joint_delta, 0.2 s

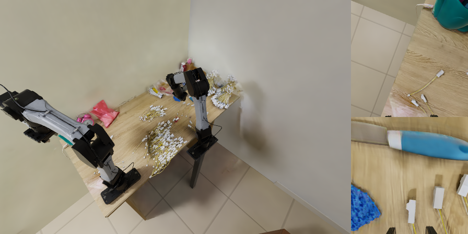R joints -15 113 78 -47 27 71, 389 -334 59, 12 -45 -88, -96 -28 1, 27. L joints 24 80 99 -88 0 0, 214 424 296, 27 22 -94, 63 -78 0, 34. Camera -354 126 829, 59 -31 -75, -47 -88 0

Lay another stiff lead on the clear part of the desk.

R494525471545501493501 L500500500500500500499
